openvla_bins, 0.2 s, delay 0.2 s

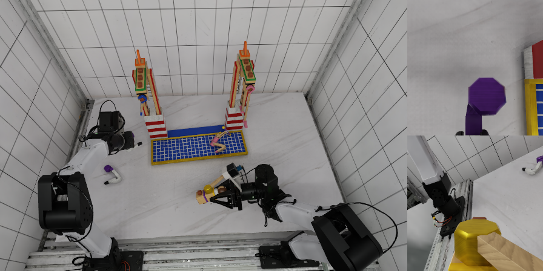R 33 204 808, -99 14 6, -1 -48 88, 31. L -316 24 985, 2 2 100, 99 -17 -1, 10. Camera 933, 0 -55 -83

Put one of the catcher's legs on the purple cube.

128 128 128 128 128 128 0 142 142 121 120 146 136 0
